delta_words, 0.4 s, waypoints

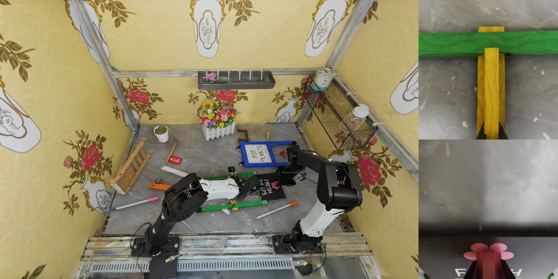R 348 857 422, -27 96 -3, 11 0 -99, 22. L 104 858 390, -6 87 50, 99 0 12, 10. Camera 889, -1 76 65, 100 1 0

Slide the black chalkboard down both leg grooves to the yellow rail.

R left 14 down 1 near 3 tipaway 0 close 22 L right 0 tipaway 0 close 10
